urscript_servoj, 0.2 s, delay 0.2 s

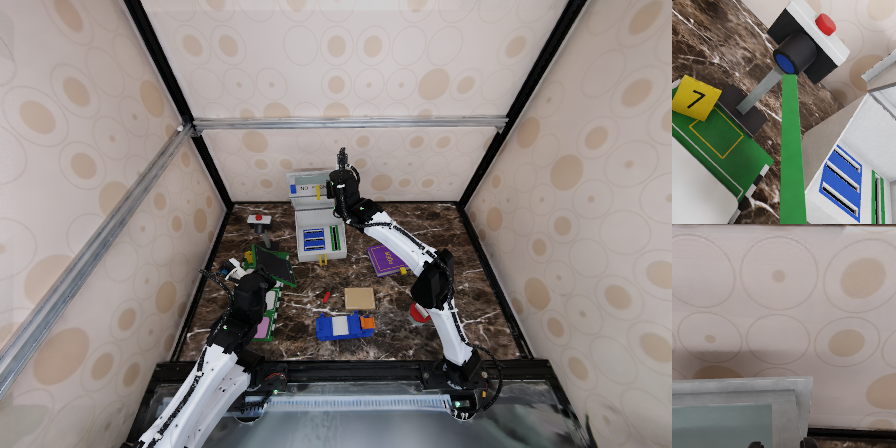R joints 42 130 132 -16 39 8, 541 36 343, 98 3 -19, 4 -100 1, 17. L joints -19 32 26 -18 -26 -52, 260 291 205, 92 14 -37, 35 -71 61, 9. Camera -130 60 887, 64 -1 -76, -1 -100 0
servoj([0.7300, 2.2746, 2.2977, -0.2724, 0.6835, 0.1390]) # right
rq_move(209) # right
servoj([-0.3338, 0.5660, 0.4501, -0.3191, -0.4594, -0.9125]) # left
rq_move(231) # left

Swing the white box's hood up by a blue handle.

servoj([0.7082, 2.3155, 2.2997, -0.1521, 0.6494, 0.1069]) # right
rq_move(219) # right
rq_move(254) # left
